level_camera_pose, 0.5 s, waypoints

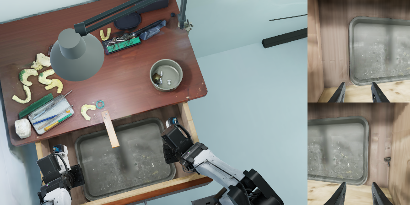R 65 1344 250, -24 93 27, 96 18 24, 42. L -275 1343 166, 8 93 35, 96 -17 24, 42. Camera 1354, 0 95 30, 100 0 0
R516836313476593527596518524042 L431836292508593535596483524042

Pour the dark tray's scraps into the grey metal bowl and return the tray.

R516836313476594525596518524042 L431835291509593535595482524042
